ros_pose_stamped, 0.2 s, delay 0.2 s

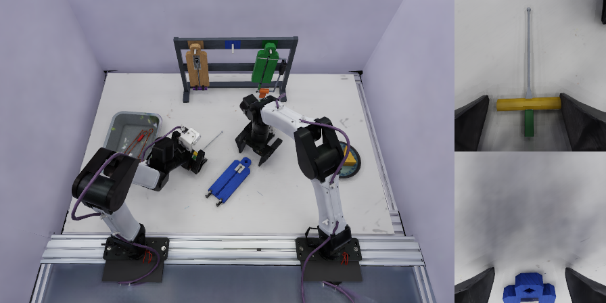R 327 -73 14, -4 -1 -100, -64 -77 3, 86. L 338 132 19, 68 -57 -45, -64 -77 0, 85. Camera -148 8 966, 46 1 -89, 0 -100 -1
right_pose: {position: {x: 0.3274, y: -0.0729, z: 0.0141}, orientation: {x: 0.941, y: -0.338, z: -0.018, w: 0.012}}
right_gripper: {position: 0.0855}
left_pose: {position: {x: 0.3380, y: 0.1316, z: 0.0193}, orientation: {x: 0.801, y: -0.291, z: 0.492, w: 0.179}}
left_gripper: {position: 0.0847}

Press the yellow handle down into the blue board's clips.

right_pose: {position: {x: 0.3127, y: -0.0594, z: 0.0227}, orientation: {x: 0.941, y: -0.339, z: -0.002, w: 0.000}}
right_gripper: {position: 0.0860}
left_pose: {position: {x: 0.3326, y: 0.1297, z: 0.0179}, orientation: {x: 0.809, y: -0.293, z: 0.478, w: 0.176}}
left_gripper: {position: 0.0856}
